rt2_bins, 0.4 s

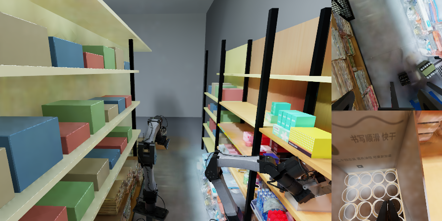R 12 -549 24, 16 -77 -61, -98 -20 0, 3. L 270 278 43, 47 1 -88, 0 -100 -1, 92. Camera -841 -213 574, 91 37 -21, 38 -93 0

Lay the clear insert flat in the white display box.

0 133 126 146 104 123 136 205 128 128 128 128 128 128 0
